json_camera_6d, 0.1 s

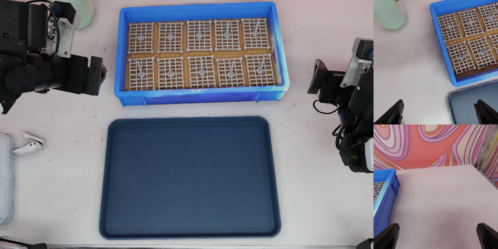R 337 -127 729, 13 -74 66, 99 12 -6, 96. L -212 -109 659, 17 -20 97, 97 21 -13, 95. Camera 725, -3 -41 -91
{"right": {"position": [0.337, -0.127, 0.729], "rotation": [0.036, -0.665, -0.746, 0.991, 0.118, -0.058], "gripper": 0.096}, "left": {"position": [-0.212, -0.109, 0.659], "rotation": [0.181, -0.957, -0.226, 0.968, 0.214, -0.131], "gripper": 0.095}}

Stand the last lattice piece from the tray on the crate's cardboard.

{"right": {"position": [0.338, -0.127, 0.729], "rotation": [0.035, -0.664, -0.747, 0.991, 0.118, -0.059], "gripper": 0.096}, "left": {"position": [-0.218, -0.098, 0.656], "rotation": [0.207, -0.955, -0.211, 0.961, 0.239, -0.137], "gripper": 0.096}}
